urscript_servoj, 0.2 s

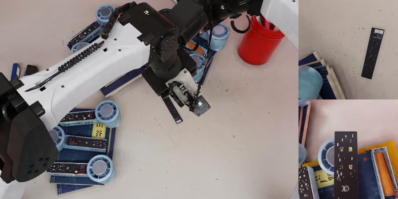R joints 15 114 105 -46 -18 -19, 483 -124 186, 44 44 -78, 64 -76 -6, 19. L joints -48 128 122 -68 7 98, 322 -78 129, 10 -29 -95, -53 80 -30, 44. Camera -2 -3 711, 44 -2 -90, -2 -100 1
servoj([0.2675, 1.9928, 1.8337, -0.8059, -0.3150, -0.3248]) # right
rq_move(204) # right
servoj([-0.8349, 2.2332, 2.1245, -1.1789, 0.1178, 1.7174]) # left
rq_move(134) # left

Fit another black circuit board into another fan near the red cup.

servoj([0.2501, 2.0686, 1.9274, -0.9176, -0.2932, -0.4270]) # right
rq_move(255) # right
servoj([-0.8598, 2.3576, 2.2514, -1.3314, 0.0608, 1.7619]) # left
rq_move(135) # left
